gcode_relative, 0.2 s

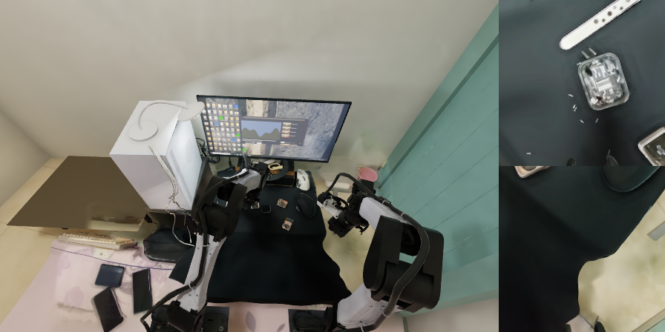R 312 -261 154, 20 16 -97, 63 -77 0, 12. L 434 76 74, 10 27 -96, 81 -58 -8, 15. Camera -41 24 930, 63 3 -78, 3 -100 -1

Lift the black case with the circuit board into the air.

T1 G91 G1 X0.0 Y0.0 Z0.0 A0.0 B0.0 C0.0 S11.4
T2 G91 G1 X-1.1 Y3.8 Z-2.6 A-0.9 B-0.3 C5.3 S15.2
